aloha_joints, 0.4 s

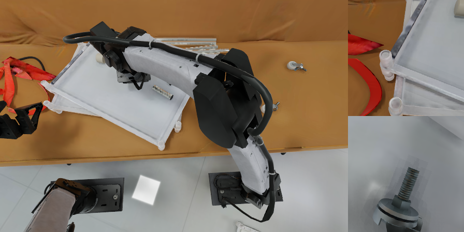R joints 47 133 114 -53 18 40, 393 100 69, 42 1 -91, 7 -100 2, 37. L joints 56 60 39 -35 49 47, 240 384 166, 83 -10 -54, -11 -99 1, 92. Camera 43 3 567, 36 -5 -93, -5 -100 4
[0.981, 1.046, 0.681, -0.606, 0.847, 0.816, 1.00, 0.824, 2.321, 1.987, -0.930, 0.320, 0.706, 0.40]

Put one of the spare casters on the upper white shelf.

[0.981, 1.046, 0.681, -0.606, 0.847, 0.816, 1.00, 0.822, 2.316, 1.987, -0.931, 0.337, 0.707, 0.00]
